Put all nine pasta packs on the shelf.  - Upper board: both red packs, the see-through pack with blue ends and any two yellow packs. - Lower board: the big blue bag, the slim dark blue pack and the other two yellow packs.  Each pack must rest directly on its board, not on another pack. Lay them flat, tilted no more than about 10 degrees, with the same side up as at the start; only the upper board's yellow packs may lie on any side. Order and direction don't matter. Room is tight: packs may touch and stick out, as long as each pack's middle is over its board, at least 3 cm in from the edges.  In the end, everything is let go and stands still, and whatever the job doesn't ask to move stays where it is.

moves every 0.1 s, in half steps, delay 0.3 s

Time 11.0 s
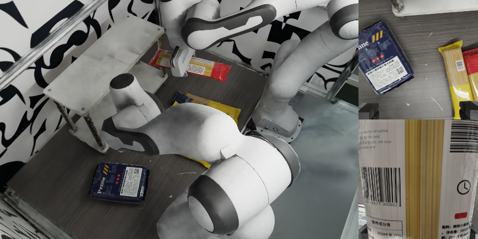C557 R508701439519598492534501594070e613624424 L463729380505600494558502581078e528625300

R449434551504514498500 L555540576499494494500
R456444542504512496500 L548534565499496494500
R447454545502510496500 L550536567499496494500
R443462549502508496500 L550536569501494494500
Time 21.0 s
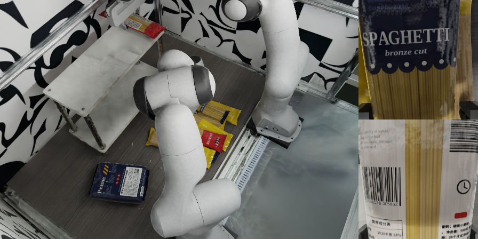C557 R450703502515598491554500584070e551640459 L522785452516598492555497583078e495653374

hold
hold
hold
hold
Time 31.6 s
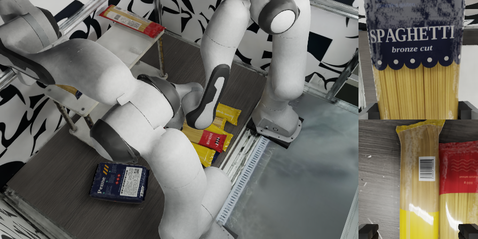C557 R495768401510599493537503593077e561630433 L394687416510599489554504584063e476635340

R506494505
R506494503
R504496502
R504498500
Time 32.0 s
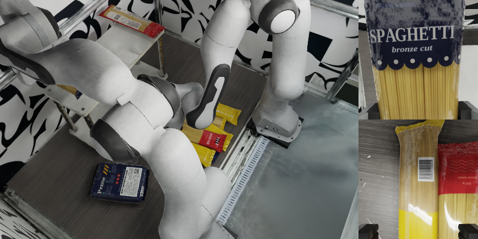C557 R495768401510599494537502593077e561630433 L394687416510599489554504584063e476635340

hold
hold
hold
hold
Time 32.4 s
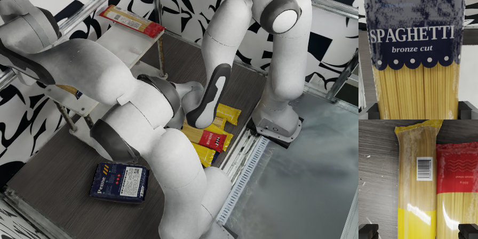C557 R495767402510599494537502593077e562630433 L394688416510599489554504584063e476635340

hold
R490522481
R482542460500502498500
R478552454
R473568451500504498500
R470580457
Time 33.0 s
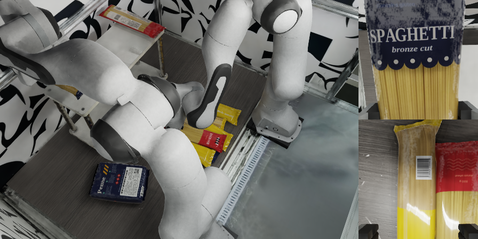C557 R495767401510599495537501593077e562630433 L394687415510599489553504585063e476635340

R473586471 L498526502
R476588480 L498552502500504500500
R476580478 L498574502
R473568469 L498588502
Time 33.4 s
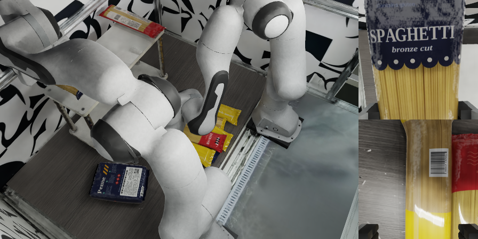C557 R495773396511599497538498593077e555634431 L394688415510599489553504585063e476635340

R466552455 L496578502
R462540440 L496564502
R462542432 L494538501
R461544430 L492518503
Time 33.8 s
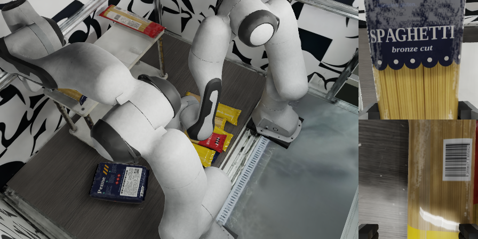C557 R493782394511599497539498592077e548639429 L395697415511599488554504584063e476635340

R460542432 L489510505
R460540436 L489510505
R467514451 L489510505502502502516
R472492461 L490510503502502502516
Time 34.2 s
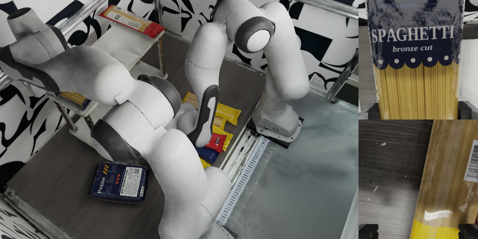C557 R490784385510599496538499592077e545642426 L396702415511599488554504584063e476635340

R487468489 L490510503502502502512
R497450510 L494512499
R504452517 L496512498
R513452529 L496510498
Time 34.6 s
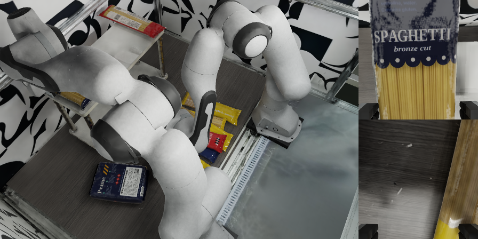C557 R487784379510599497538499592077e543644424 L395702416510599489554504584079e476635340

R521460534 L496506498
R525468537494498495500 L496504500
R525474535494496495500 L498502502
R521478528494496497500 L498502502
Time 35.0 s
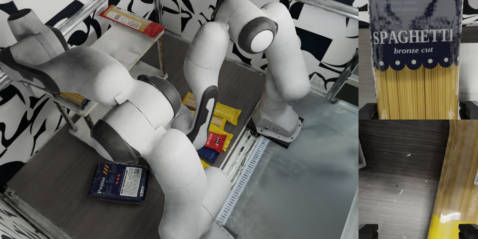C557 R486777381510600497540499592077e546641425 L395703415510599489554504584078e476635339

R518482522496496498500 L498502504
R516484518496496498500
R515484515496494498500
R513484515494494497500
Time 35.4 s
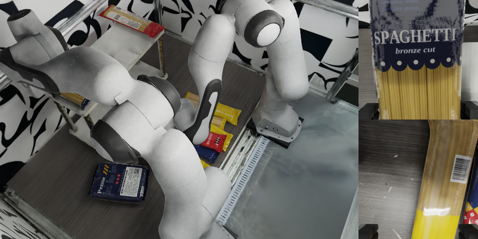C557 R488774386510599497540499591077e551637427 L394703415510599489554504584078e476635339

R513484515494496497500
R509488511494496497500
R507492507494496497500
R506496503496496498500
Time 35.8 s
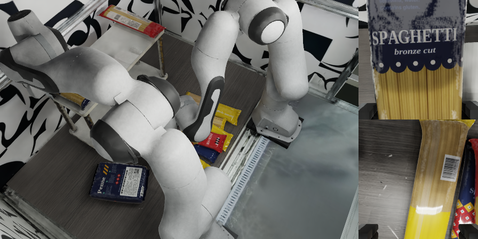C557 R490772388510599497540498592077e553635428 L394703415510599489555504584078e476635340

R504498500496496498500
R504498500496496498500
R504498500494496497500
R502498500496496498500
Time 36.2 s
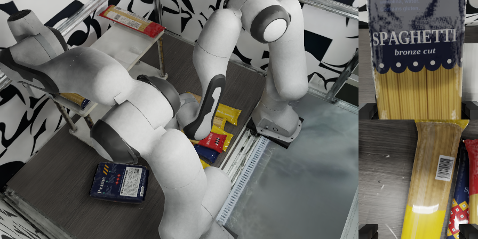C557 R490771390510599497540498592077e554634429 L394703415510599489555504584078e476635340

hold
hold
hold
hold
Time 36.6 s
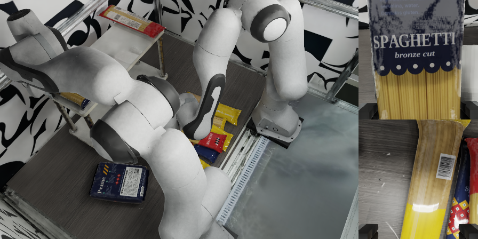C557 R491771390511599496539499592077e554634429 L394703416510599489555504584078e476635340

hold
hold
hold
R500518504500510504500
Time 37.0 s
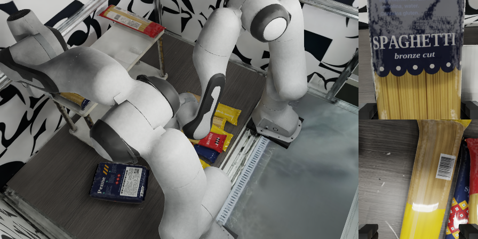C557 R491770390512599496538500592077e554634429 L394703416510599489555504584078e476635340

R501534508499520508500
R501554512501532514500
R503572514500540518500
R501578506501530514500
R502578498501520510500
R499564492501510506500
R495552491502506504500
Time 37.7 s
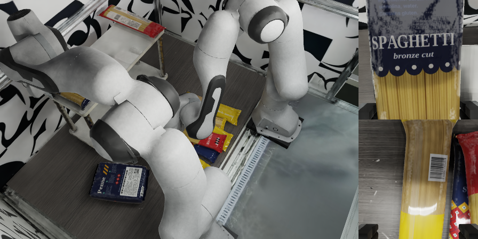C557 R491775392506600494550502587077e553636429 L394703416510599489555504584078e476635340

R489542489502506504500
R485534487500504504500
R480530482
R480530480
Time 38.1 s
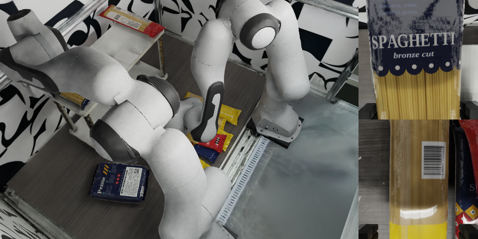C557 R493782393504600494553503584077e548639427 L394703416510599489555504584078e476635340

R480530480
R482532482
R485536487
R489538491
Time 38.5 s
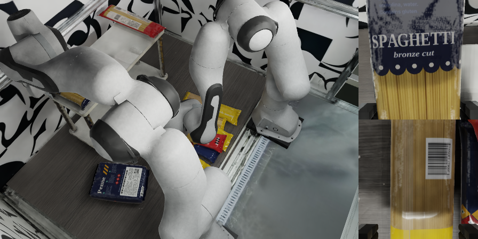C557 R492784392504600494554503584077e546640426 L394703416510599489555504584078e476635340

R491540493502504504500
R491542493
R491538491
R491536489
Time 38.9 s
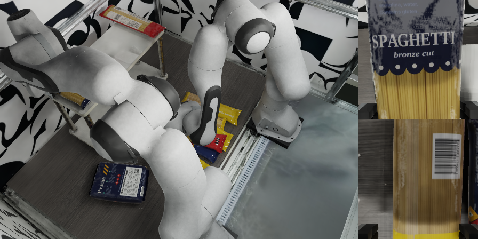C557 R492786391504600494554503584077e545642426 L394703416510599489555504584078e476635340

R491534487
R489534487
R489532487
R491532487
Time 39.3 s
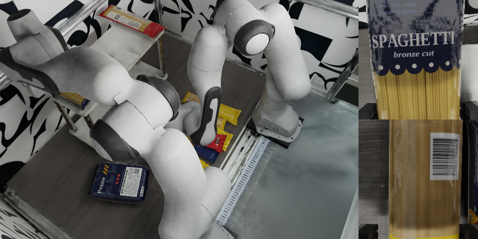C557 R492787391503600495554503584077e545642425 L394703416510599489555504584078e476635340

R491530489
R491530489
R491528489
R493520489
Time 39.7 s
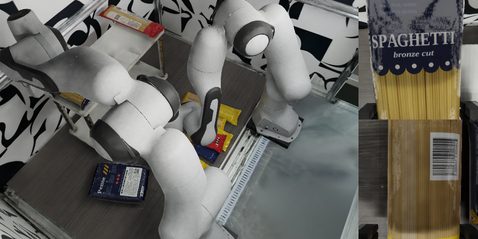C557 R492787391503600495554503584077e544643425 L394703416510599489555504584078e476635340

R495508493
R496500496
hold
hold
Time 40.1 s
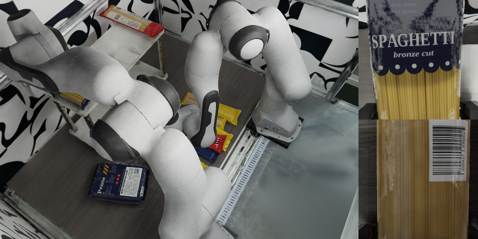C557 R491791390502600495555503584077e541645424 L394703416510599489555504584078e476635340

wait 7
R502494502
R502490504
R502490504
R502490504
R502490504500500500494
R502490504500500500494
R502490504500500500489
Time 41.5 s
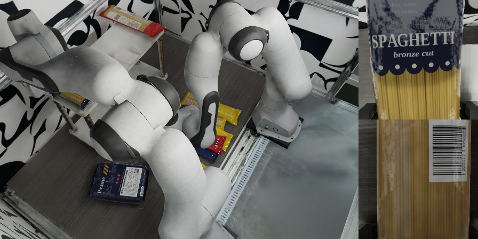C557 R490791390502600495555503583077e541646423 L394703416510599489555504584078e476635340

R504490504500500500489
R504490504500500500494
R504490504500500500489
R504492504500500500494
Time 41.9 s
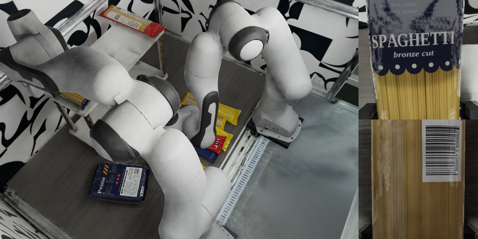C557 R490791390502600494555504583069e541646423 L394703416510599489555504584078e476635340

R504492504500500500494
R504462504500500500494
R504434502500500500504
R502428500
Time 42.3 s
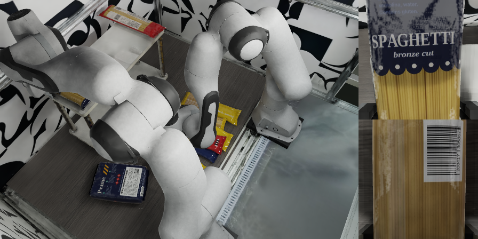C557 R490791390502600494555504583067e542645424 L394703416510599489555504584078e476635340

R505400511 L498466504
R508380519 L495430508
R512362537502498496500 L511406495
R515348554 L528398481
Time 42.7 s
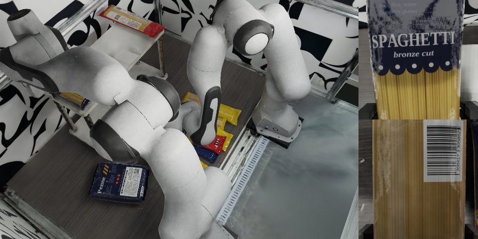C557 R490785390501600494556505583067e546641426 L394703416510599489555504584078e476635340

R517356556 L550426463
R517370552504496498500 L567458448
R518386544 L580486437
R516416526 L572506445
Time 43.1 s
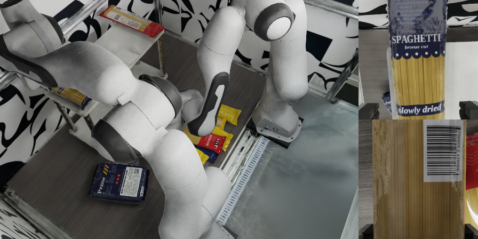C557 R490767395502600494557504582067e559632429 L396691415510599488554504584078e478634338

R514420521 L576512441
R510416519 L578512441
R508408523498498496500 L584510438
R504418518 L571510449508500501500
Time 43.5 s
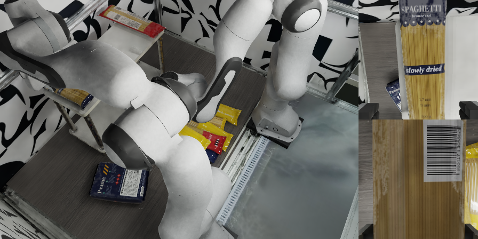C557 R492752403502600497556502583067e576625430 L404685407510599486555506583078e486628332

R504412517 L573508447508500501500
R502406516 L576510445510500501500
R500398516496496498500 L582510442510500501500
R497410512496494498500 L569510452510500503500
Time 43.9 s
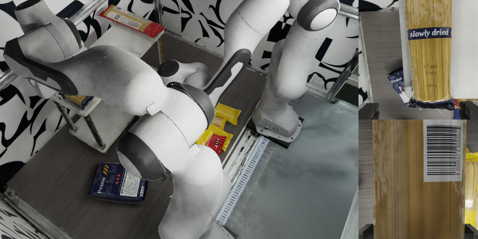C557 R493742407503600498557500582067e586623430 L414685399511598484555507583078e495625325

R495404508494494497500 L571516451512500503500
R495400506494494497500 L575524451512498503500
R495392506494494497500 L581530448512498501500
R494408503494496497500 L568528458510498501500
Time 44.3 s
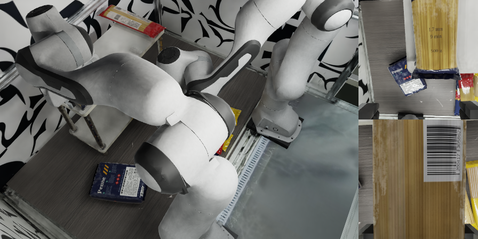C557 R495731411504600499557499582067e595622429 L423685391511598484555507583078e504622318

R494404501492496497500 L566544464512496503500
R494400501492494497500 L563560472514494503500
R494390501492494497500 L567576474514492503500
R492406499492494497500 L556566481512494503500
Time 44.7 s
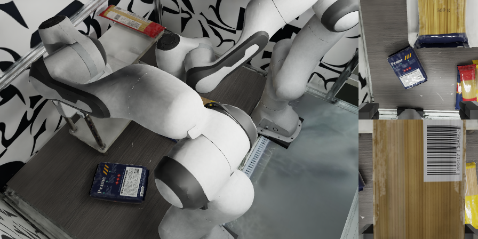C557 R495719413505600499556498583067e603622429 L432687384512598485554507584078e513622310

R486404501492494497500 L554572483512494503500
R481402506492494497500 L553576487514492503500
R477396510492494497500 L555586489514490503500
R477410510492494497500 L547572492512492503500
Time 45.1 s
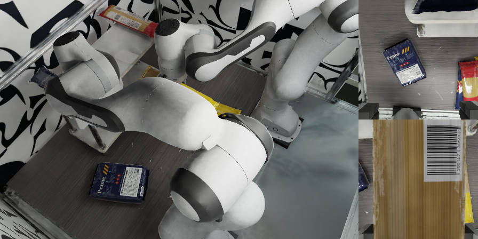C557 R496708415505600499556498583067e608623428 L440695379512598486552505585078e519623305

R460420518494494497500 L549574493512492503500
R443430527494494497500 L551574495514490503500
R428434535496494498500 L557582495514490503500
R431448530496494498500 L549568497512490503500
